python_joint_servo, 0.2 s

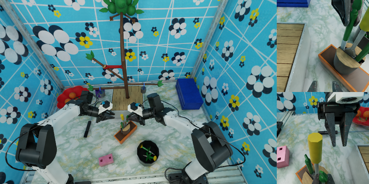R joints 25 93 56 -2 -57 -34, 298 -9 189, 3 94 -34, 100 -3 0, 8. L joints -12 103 73 -41 58 68, 339 87 157, -1 -87 -50, -100 1 1, 19. Camera -65 -43 839, 65 -4 -76, -7 -100 -1
right.servo_j([0.445, 1.616, 0.980, -0.032, -0.987, -0.588])
right.gripper.move(0.008)
left.servo_j([-0.210, 1.805, 1.278, -0.711, 1.018, 1.185])
left.gripper.move(0.019)

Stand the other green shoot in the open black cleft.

right.servo_j([0.451, 1.634, 0.971, -0.027, -0.972, -0.585])
right.gripper.move(0.000)
